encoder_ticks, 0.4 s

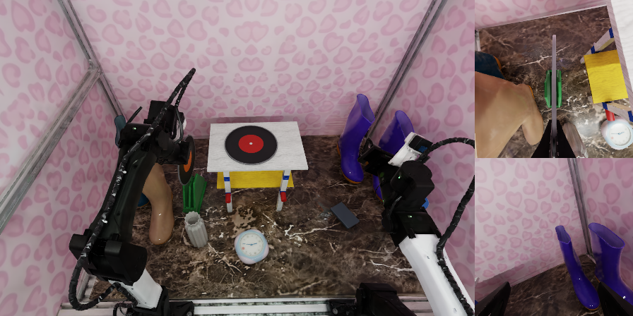R joints -2 52 47 1 11 20, 346 -352 357, 97 -23 -7, -24 -91 -33, 93. L joints -10 94 109 -74 0 0, 381 238 303, 49 -8 -87, -17 -99 0, 3. Camera -119 55 892, 64 1 -77, -1 -100 -2
2022,2636,2586,2065,2173,2276,93,1939,3120,3285,1208,2044,2047,3

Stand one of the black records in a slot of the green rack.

2022,2636,2586,2065,2173,2276,93,1931,3098,3219,1262,2032,2031,0
